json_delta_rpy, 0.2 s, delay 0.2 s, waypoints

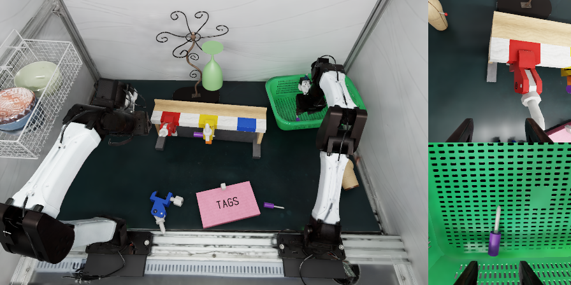R 514 -357 74, 15 2 -99, 11 -99 0, 44. L 308 241 237, 54 -15 -83, -2 -99 17, 55. Camera -153 -1 861, 54 1 -84, 2 -100 0

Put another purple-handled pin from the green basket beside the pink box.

{"right": {"position": {"x": 4.0, "y": 4.3, "z": -32.8}, "rotation": {"roll": -0.1, "pitch": 0.2, "yaw": 0.1}, "grip": 0.48}, "left": {"position": {"x": -0.3, "y": -1.0, "z": -0.9}, "rotation": {"roll": -0.1, "pitch": 0.3, "yaw": 0.1}, "grip": 0.61}}
